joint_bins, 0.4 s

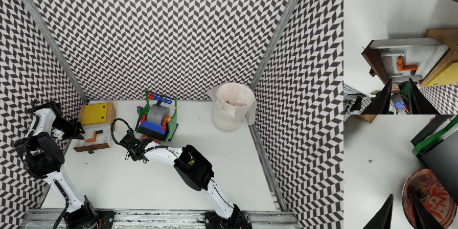R joints 58 128 98 -29 23 16, 342 118 55, 57 17 -80, 52 -83 19, 36. L joints 26 117 104 -77 19 -72, 375 431 119, 13 -29 -95, 98 16 9, 34. Camera -103 -68 887, 63 2 -78, 1 -100 -1

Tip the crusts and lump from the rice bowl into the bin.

128 129 128 128 128 128 98 128 128 128 127 128 129 90
